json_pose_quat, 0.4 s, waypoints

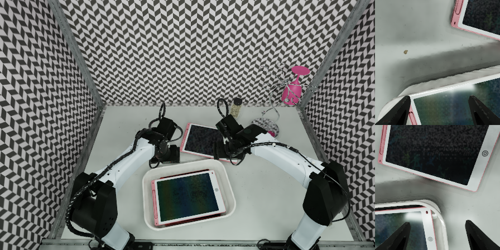R 336 -73 131, 32 14 -94, 7 -99 -12, 70. L 320 159 122, 27 -10 -96, 0 -99 11, 71. Camera -120 75 882, 63 0 -77, 1 -100 0
{"right": {"position": [0.336, -0.073, 0.131], "rotation": [0.066, -0.984, -0.025, -0.162], "gripper": 0.070}, "left": {"position": [0.320, 0.159, 0.122], "rotation": [0.053, 0.989, 0.006, 0.137], "gripper": 0.071}}

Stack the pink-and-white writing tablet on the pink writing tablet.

{"right": {"position": [0.280, -0.059, 0.116], "rotation": [0.029, -0.988, -0.053, -0.139], "gripper": 0.078}, "left": {"position": [0.252, 0.179, 0.118], "rotation": [0.029, 0.989, 0.036, 0.144], "gripper": 0.078}}
